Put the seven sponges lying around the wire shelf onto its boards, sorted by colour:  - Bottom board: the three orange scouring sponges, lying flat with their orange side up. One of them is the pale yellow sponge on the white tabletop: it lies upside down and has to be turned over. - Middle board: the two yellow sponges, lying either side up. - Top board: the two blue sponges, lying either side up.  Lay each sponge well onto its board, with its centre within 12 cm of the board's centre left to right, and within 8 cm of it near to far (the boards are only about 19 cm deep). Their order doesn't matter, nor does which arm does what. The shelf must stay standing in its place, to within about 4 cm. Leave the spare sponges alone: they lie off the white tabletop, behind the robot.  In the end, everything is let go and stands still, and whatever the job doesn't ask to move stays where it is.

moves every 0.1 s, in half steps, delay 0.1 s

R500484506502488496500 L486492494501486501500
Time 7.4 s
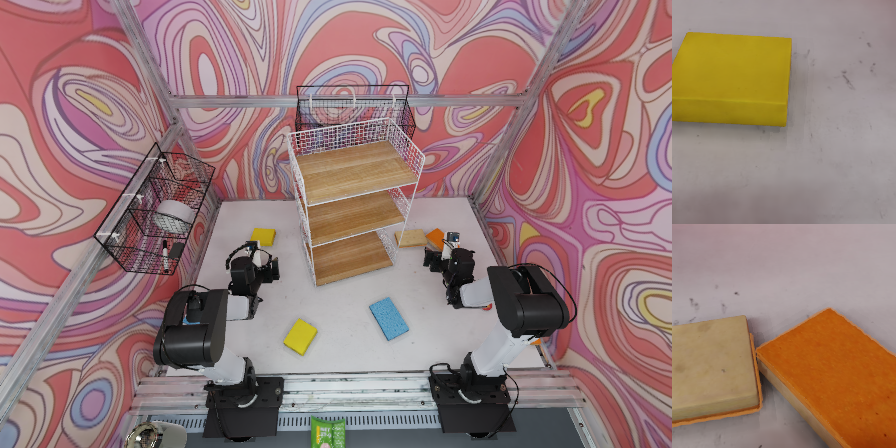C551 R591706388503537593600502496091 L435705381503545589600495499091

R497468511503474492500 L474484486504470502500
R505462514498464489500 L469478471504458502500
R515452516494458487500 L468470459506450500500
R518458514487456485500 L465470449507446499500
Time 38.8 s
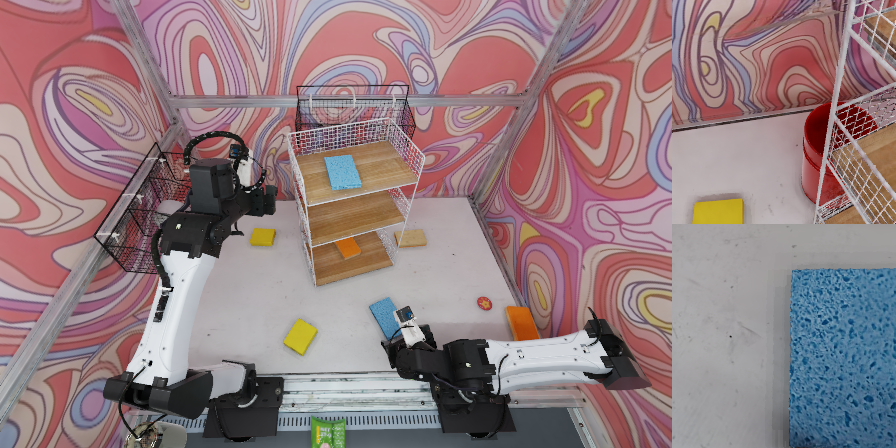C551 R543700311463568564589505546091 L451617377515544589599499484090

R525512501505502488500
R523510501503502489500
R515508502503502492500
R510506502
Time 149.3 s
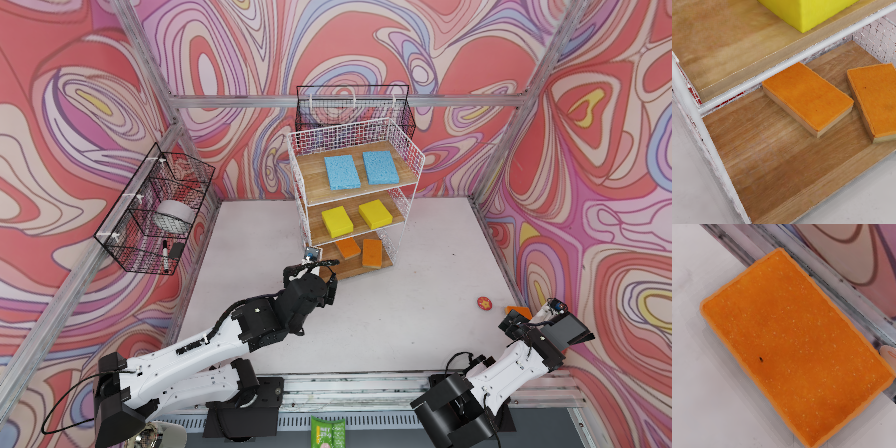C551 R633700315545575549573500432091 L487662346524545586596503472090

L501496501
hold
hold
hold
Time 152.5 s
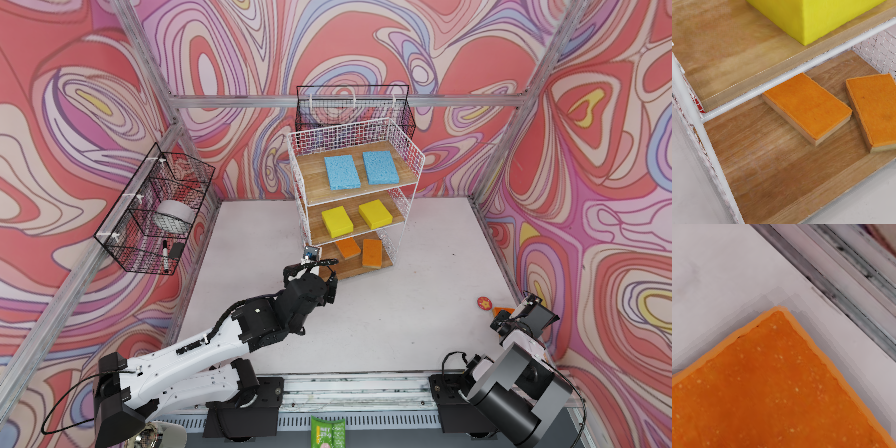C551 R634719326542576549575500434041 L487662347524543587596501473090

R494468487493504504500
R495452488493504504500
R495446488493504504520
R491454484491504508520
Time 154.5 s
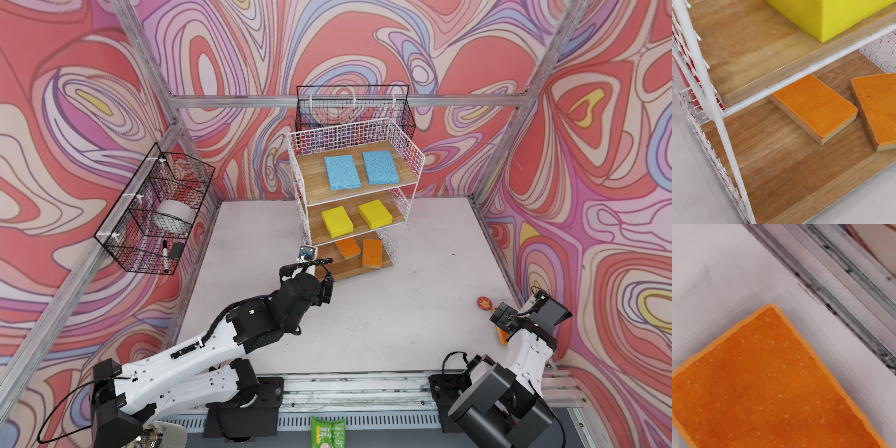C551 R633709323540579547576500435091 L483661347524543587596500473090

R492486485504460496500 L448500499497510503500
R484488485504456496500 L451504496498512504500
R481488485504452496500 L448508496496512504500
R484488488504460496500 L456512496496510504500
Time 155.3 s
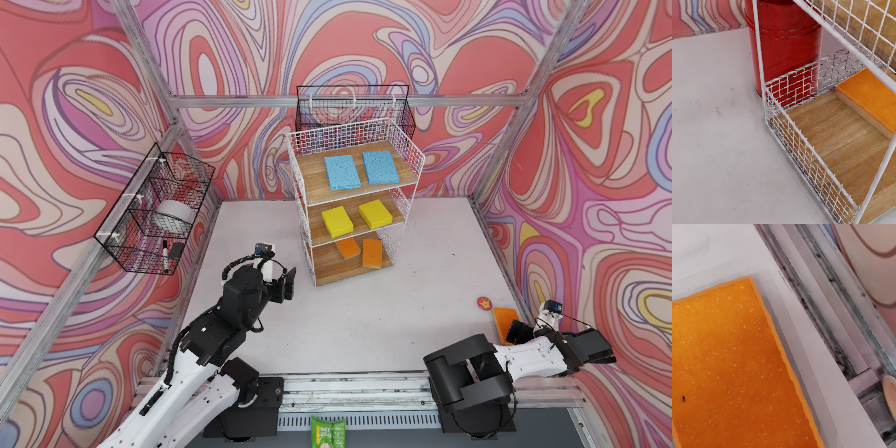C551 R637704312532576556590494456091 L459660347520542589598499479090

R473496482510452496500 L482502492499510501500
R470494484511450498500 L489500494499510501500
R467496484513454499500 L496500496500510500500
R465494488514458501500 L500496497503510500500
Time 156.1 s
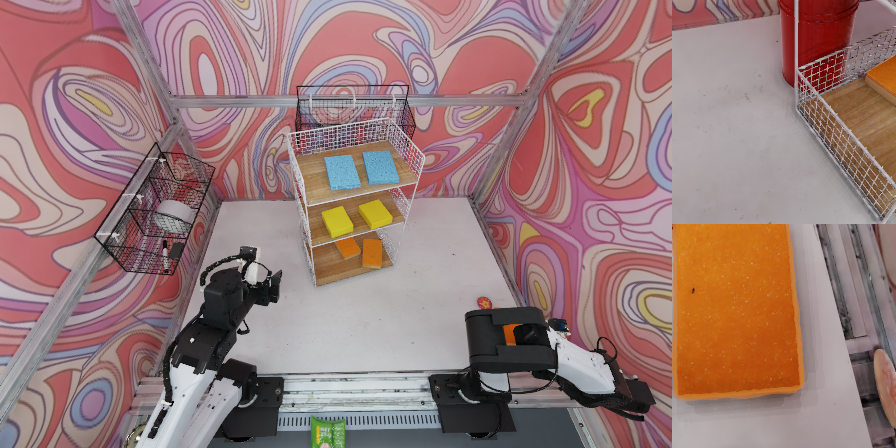C551 R637704302516576563599492485091 L451661346518543588598500480090

R466494507519484510500 L504492502503506500500
R464490508519486512500 L504494502501506499500
R466488507520490514500 L503492500
R466488509519494515500 L504492502504504499500
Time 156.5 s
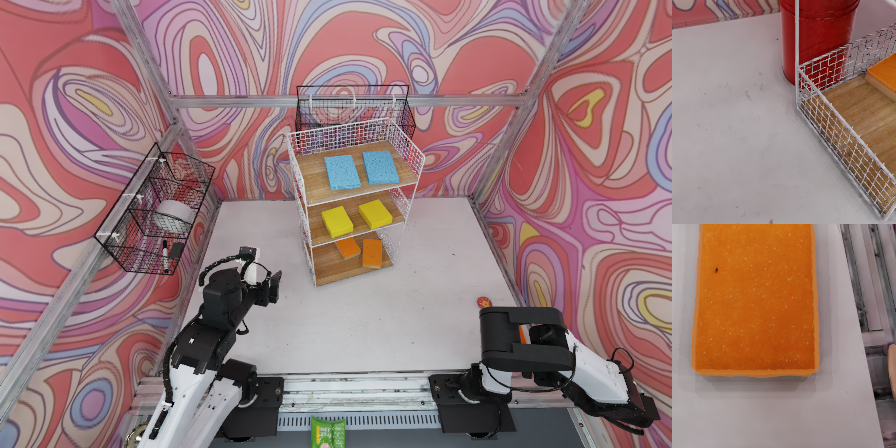C551 R636704299511575565599493492091 L451662346518544588598500480090

R468490515519496512500 L507490502504506499500
R471490518518496511500 L507490502504506499500
R474490518516498512500 L508490503504506499500
R476490519516500512500 L508490503504504499500
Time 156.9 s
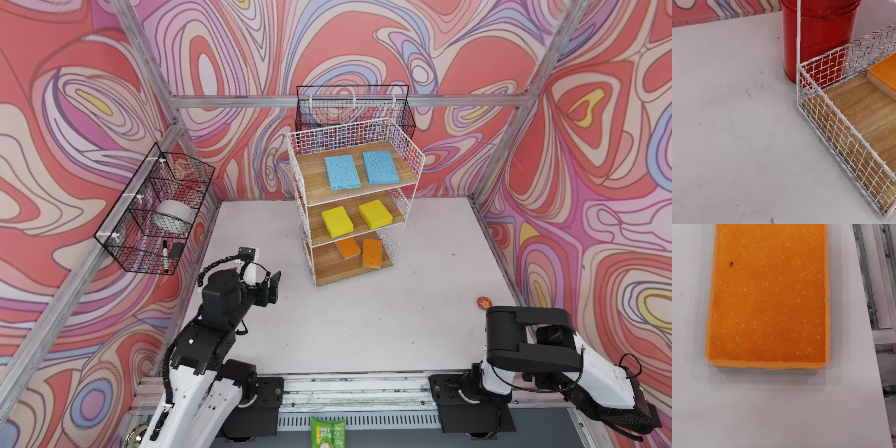C551 R635704298508575566600494495091 L451662345518544588598500479090

R476492519516502512500 L505490503504504499500
R479492516515502511500 L505490503
R482496513511502509500 L504490504
R487500509507500507500 L503490503
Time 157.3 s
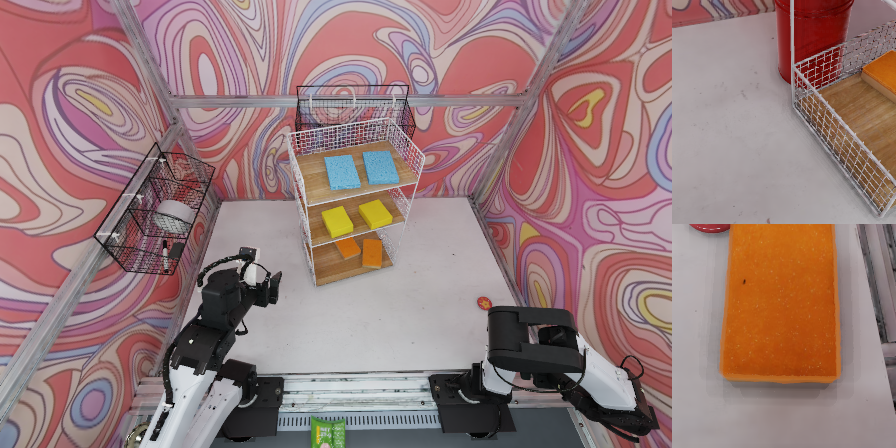C551 R633702300506571570600497494091 L451662345520544588598500478090

R490502507504500504500 L501492504
R493504504 L500494503
R496504501 L500496503
hold
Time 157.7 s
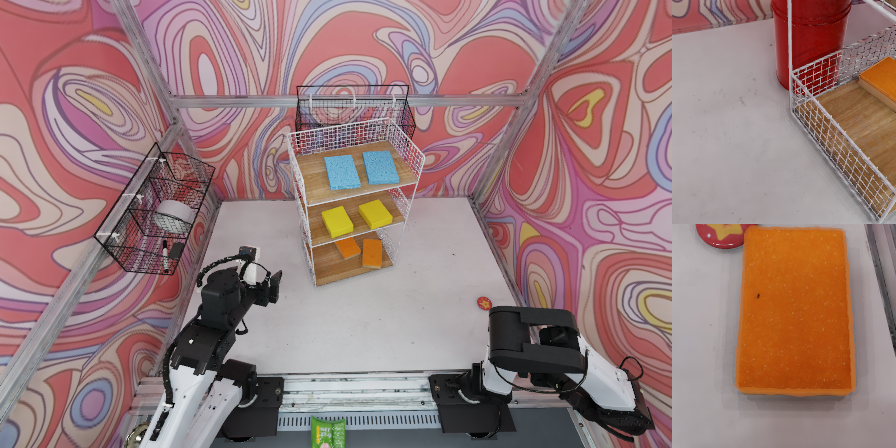C551 R632702301505570572600500494091 L452661346521542588597500477090

hold
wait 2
R525518501496504490500
R551534506494508481500
R551532506495508483500
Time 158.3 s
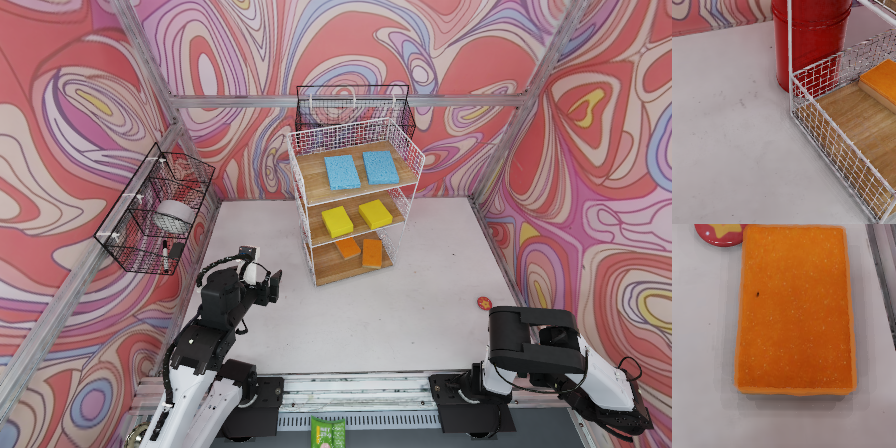C551 R632704301506570571600499493091 L452660346521542588597500477090

R544538519496506487500
R534546532500506492500
R522552542502504496500
R523548541502506496500
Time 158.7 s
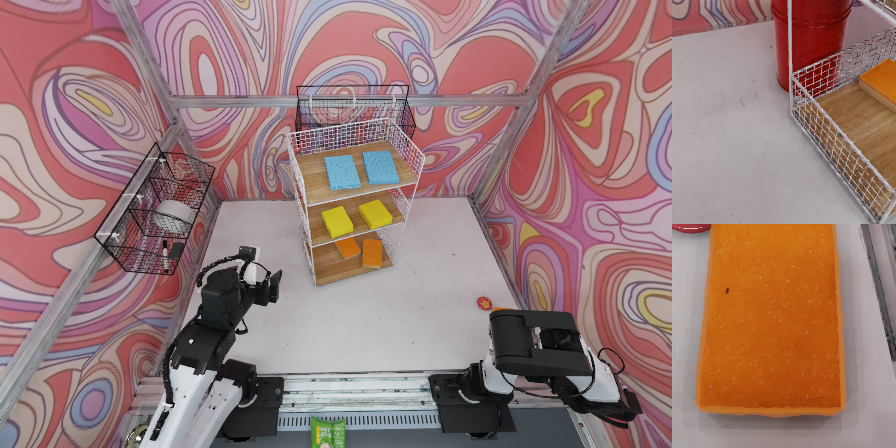C551 R634711305507571571600496494091 L452660346521542588597500477090

R532536539502508493500
R532528539502508493500
R531522537503506495500
R529518536503506495500
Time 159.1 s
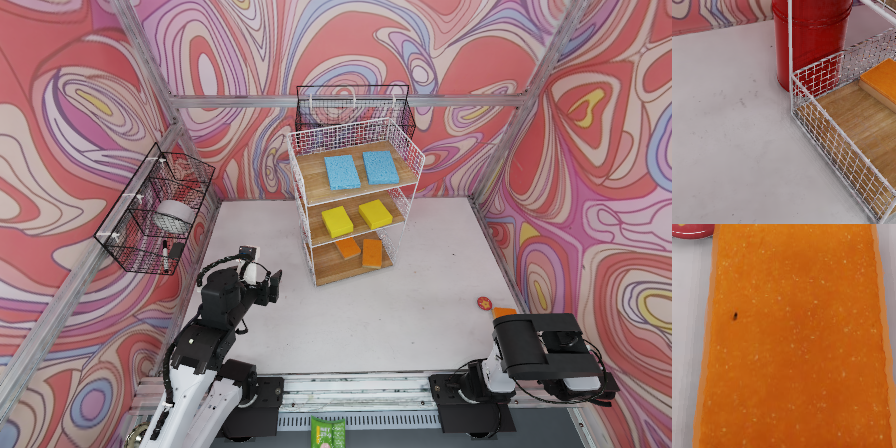C551 R633719312505570571600499494091 L452660346521542588597500477090

R528514531502506493500
R525510531502506493500
R527508527502506493500
R524508524500506494500
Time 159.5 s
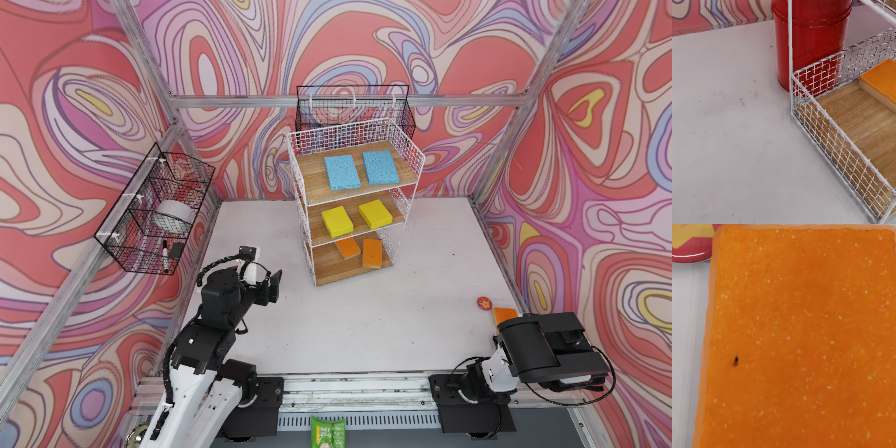C551 R633722317504570572600501494091 L452660346521542588597500477090

R519508521499504496500
R513508518
R511508509
R511508503496504498500
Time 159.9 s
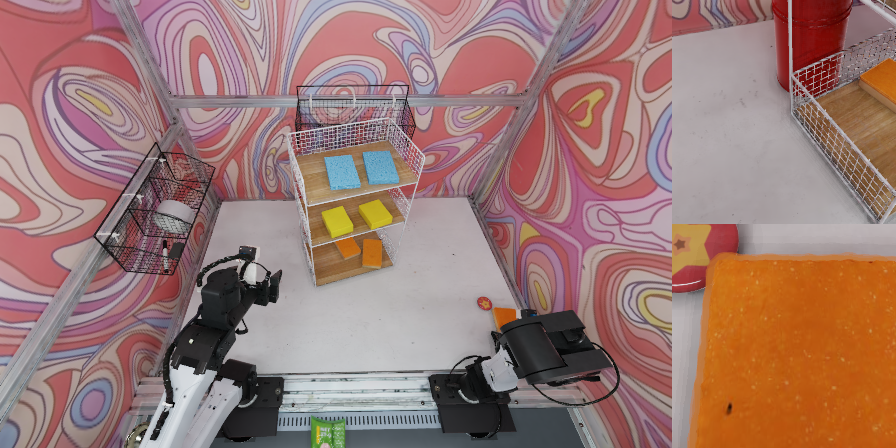C551 R633722320504568573600501494091 L452660346521542588597500477090

R510508499496504498460
R511508498495504497460
R510508496493504498460
R510508496493504498460
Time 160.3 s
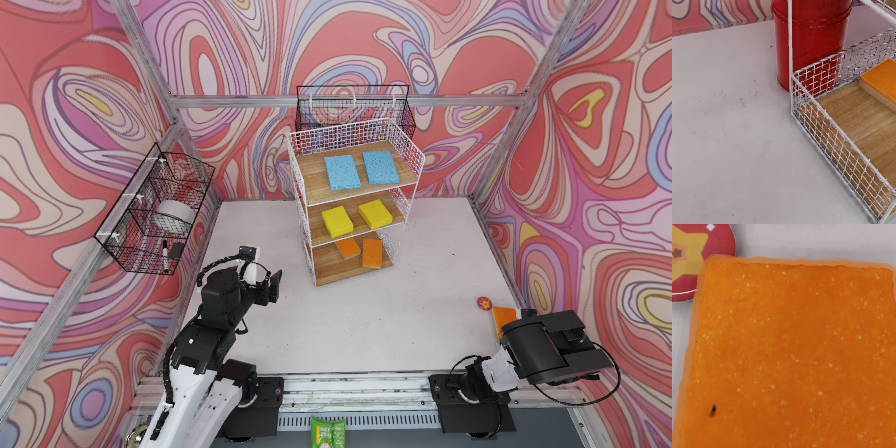C551 R633722321504568574600501494057 L452660346521542588597500477090

R509508495493502498460
R506508495493502498460
R510490493495502494490
R513476494495502488490
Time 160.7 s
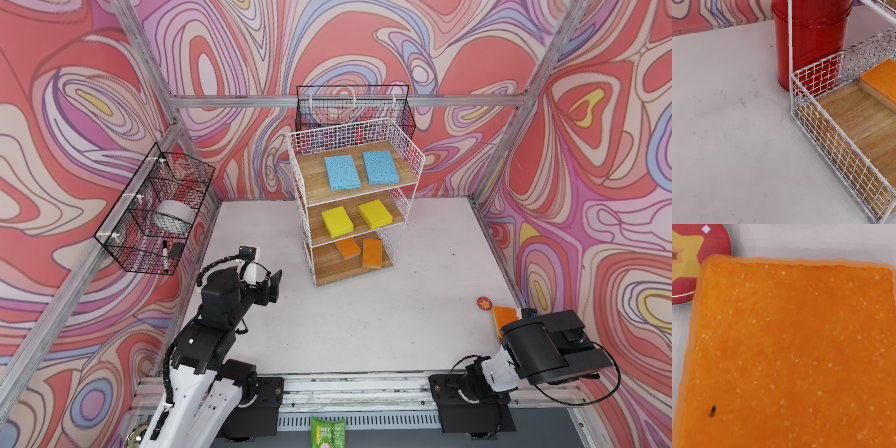C551 R634722321504568573600501493057 L452660346521542588597500477090

R502454490495502491490
R492436491497500494490
R484434491500500500490
R476442492500500506490
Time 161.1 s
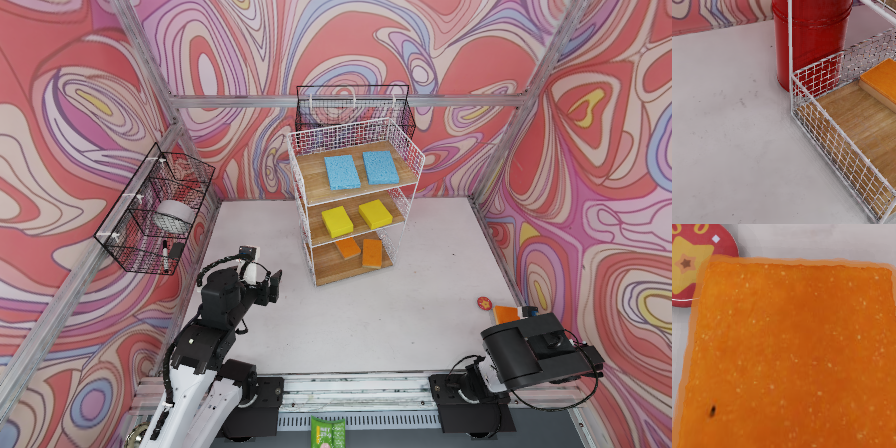C551 R633717320507569572600498492057 L452660346521542588597500477090

R481464493500500506490
R490476495
R501484499
R510482499
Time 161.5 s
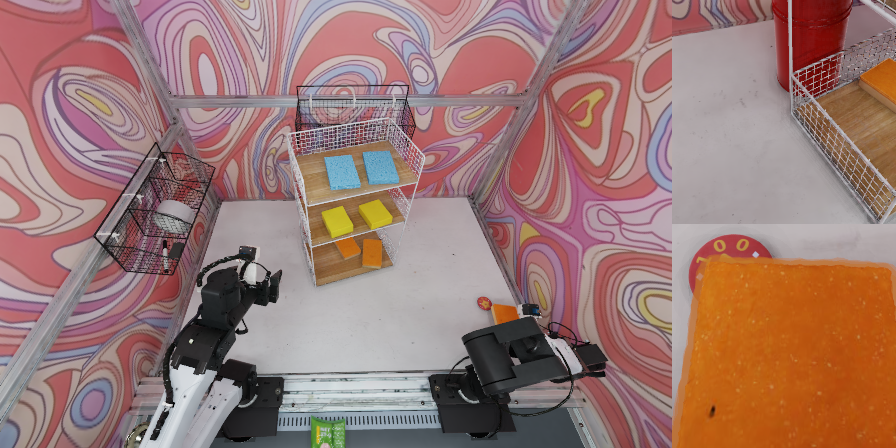C551 R629713319504570571600503492057 L452660346521542588597500477090

R516482499502498493490
R517480501502498490490
R517484501502498490490
R508490500503498495490
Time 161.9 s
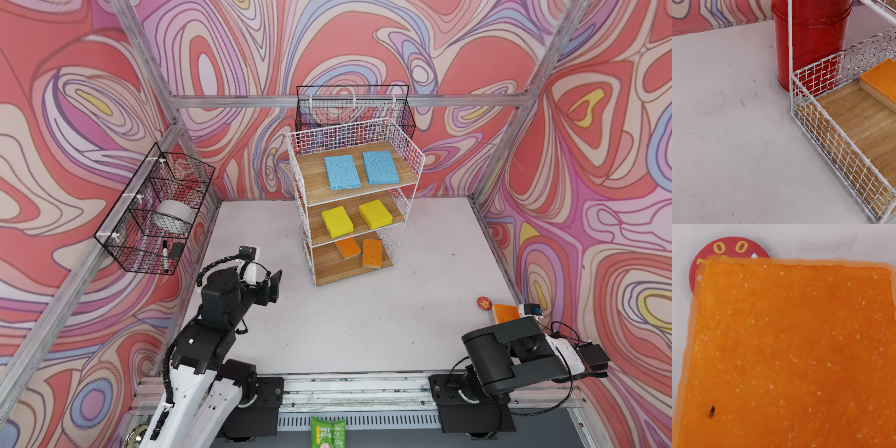C551 R629712319504571571600502492057 L452660346521542588597500477090

R504494502
R503496503
R500496503
R500498503
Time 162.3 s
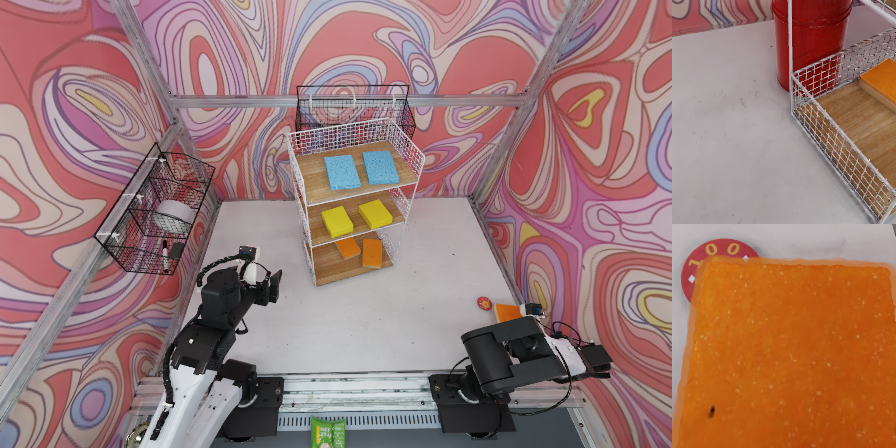C551 R630711318505570571600500492057 L452660346521542588597500477090

R500498503
R498498504
R498498504
hold
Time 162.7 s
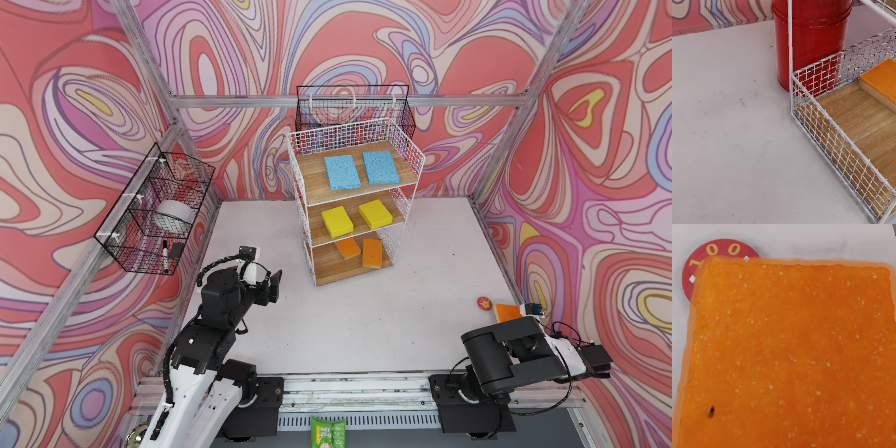C551 R630711318505570571600500493057 L452660346521542588597500477090

hold
hold
hold
hold
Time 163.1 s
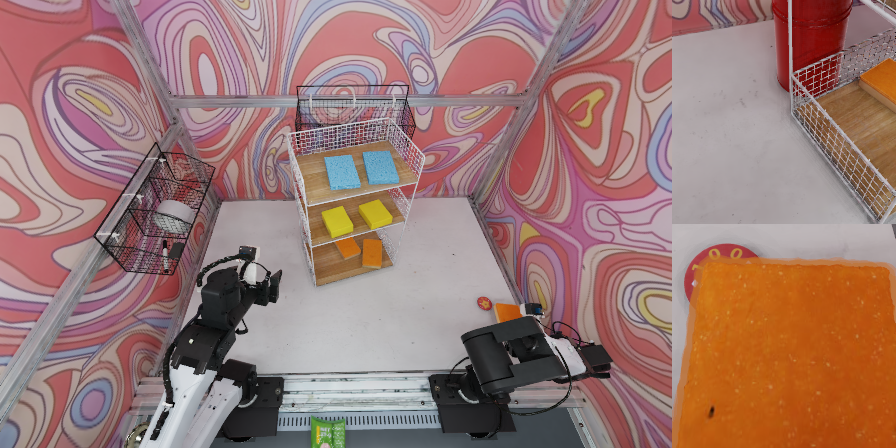C551 R630711319505570572600500493057 L452660346521542588597500477090

R492484510497504503490
R482468519497510505490
R463456531496506504490
R449458533493504501490
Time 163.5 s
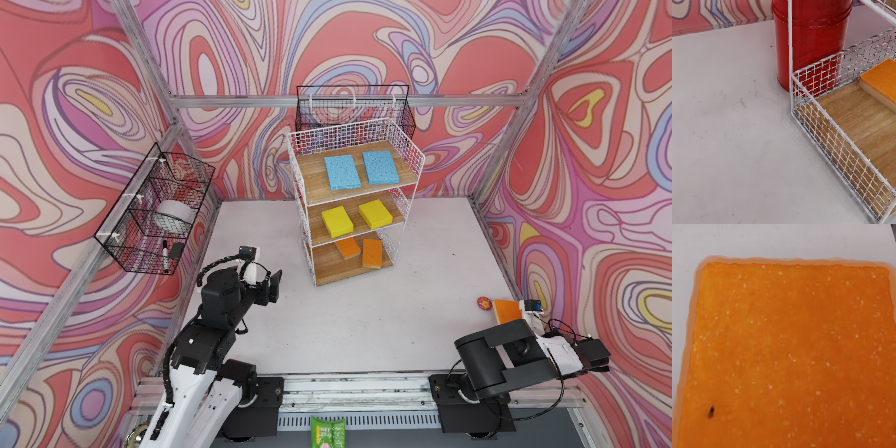C551 R628707322505568573600500494057 L452660346521542588597500477090

R442472528488504505490
R441484527488504505490
R442492525488504505490
R458498519489508502490
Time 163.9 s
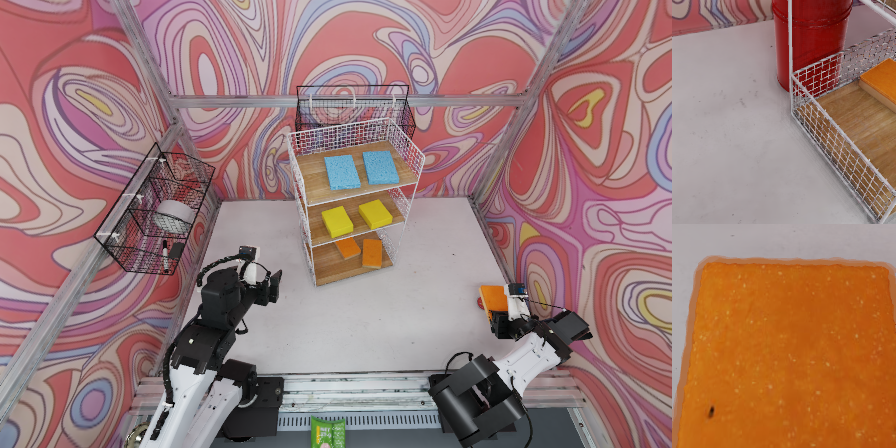C551 R617700329501567574600497502057 L452660346521542588597500477090

R458504519490508501490
R455506522492508500490
R469508517493508495490
R472506520497510494490
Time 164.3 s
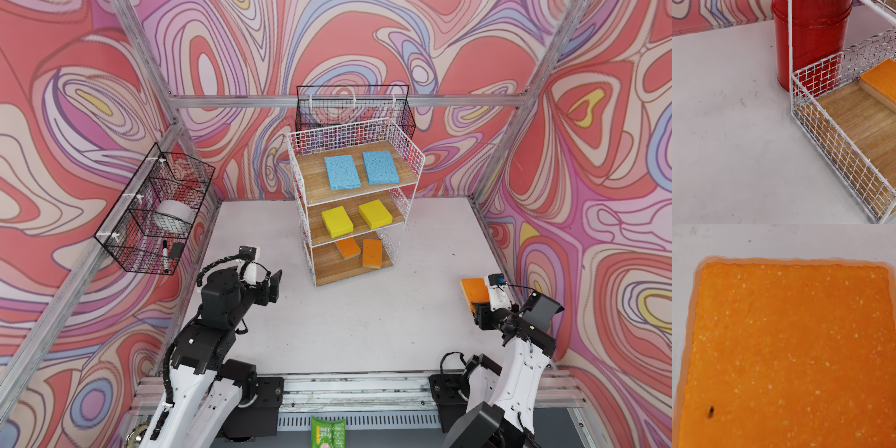C551 R605698334492569572599500511057 L452660346521542588597500477090

R473504527499512493490
R477502526502510493490
R477498531506510492490
R475494536509512492490
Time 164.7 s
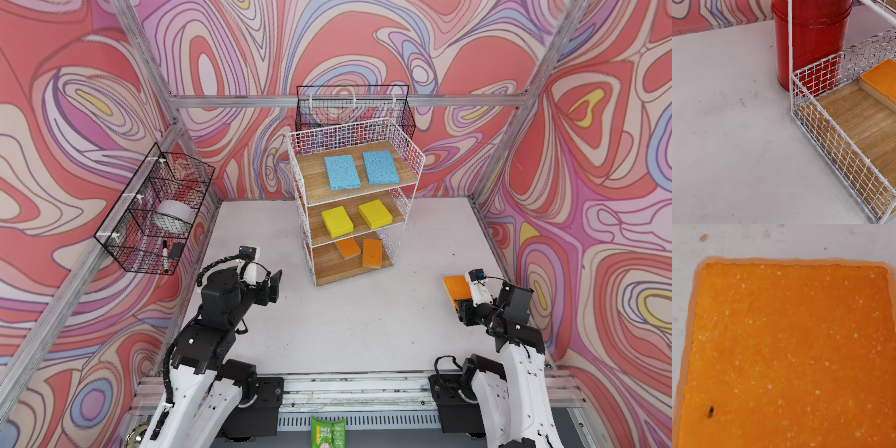C551 R595699337487571569599502517057 L452660346521542588597500477090

R473492535509508492490
R470490538512510495490
R468492542513512496490
R459488545514508495490
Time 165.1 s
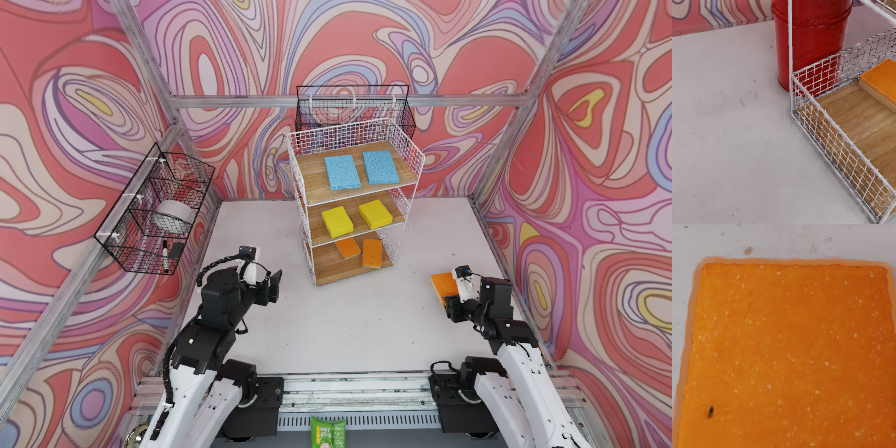C551 R585700340483571568597502522057 L452660346521542588597500477090

R452490543516508497490
R451488544516508497490
R442484544518506500490
R461480543518510500490
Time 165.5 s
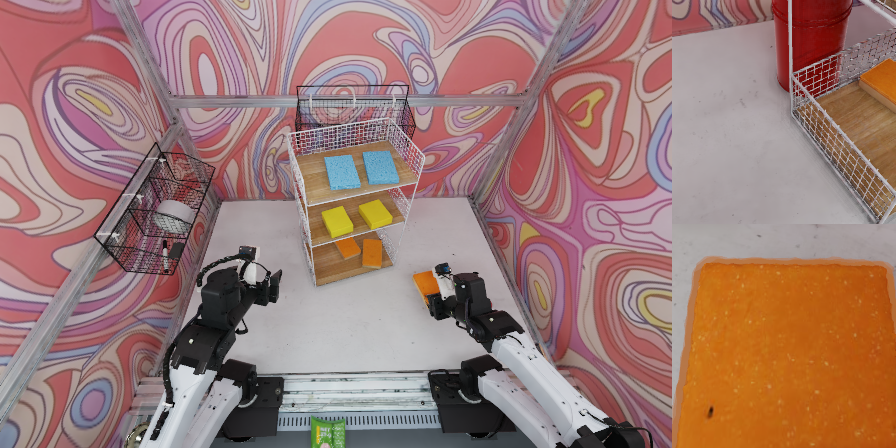C551 R573702342477573565595503530057 L452660346521542588597500477090

R457474544520510501490
R447470545521508503490
R428468546522504504490
R442466546522506504490
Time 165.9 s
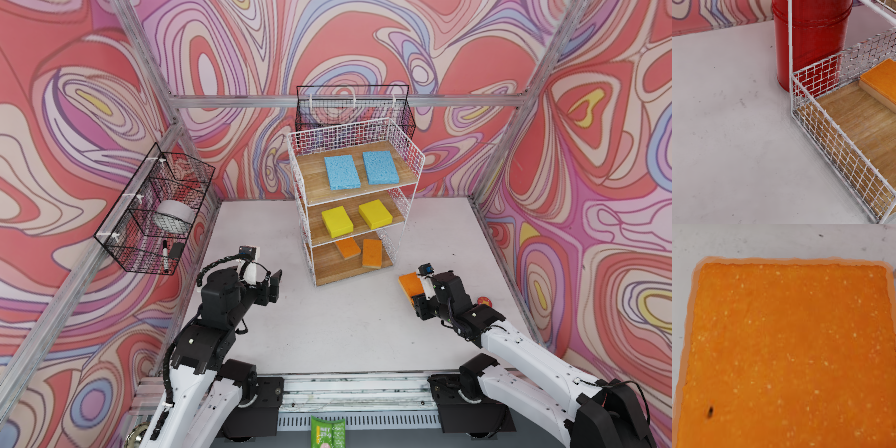C551 R563705342475575562594503535057 L452660346521542588597500477090

R442466546522506504490
R434464546524506506490
R420468545522502504490
R437468541522504504490
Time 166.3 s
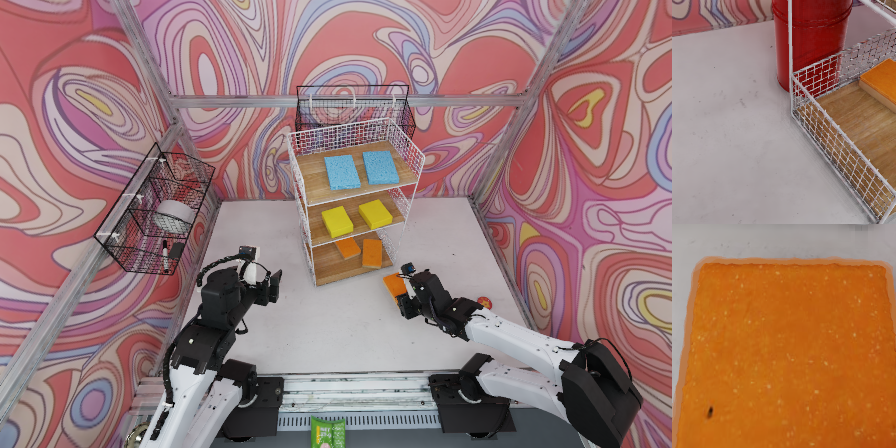C551 R551706344472575559591502541057 L452660346521542588597500477090

R440470543521506505490
R432470545522504507490
R416476544521502505490
R436474539521504505490
